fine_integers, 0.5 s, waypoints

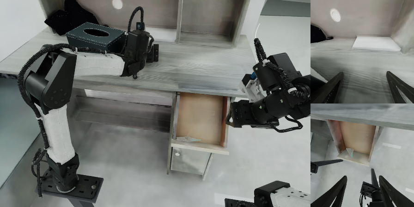R 177 -206 348, 40 26 -88, 25 -95 -17, 69. L 507 155 375, 96 11 -24, 12 -99 -1, 94. Camera -242 -23 793, 71 12 -70, 16 -99 0
17746,-20574,34818,-28289,-3115,-6421,6920,50683,15503,37480,-24103,-1287,-18833,9400

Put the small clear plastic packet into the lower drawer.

18370,-15465,29088,-27291,-2841,-6943,6382,49593,20939,38231,-24315,-711,-19175,9400
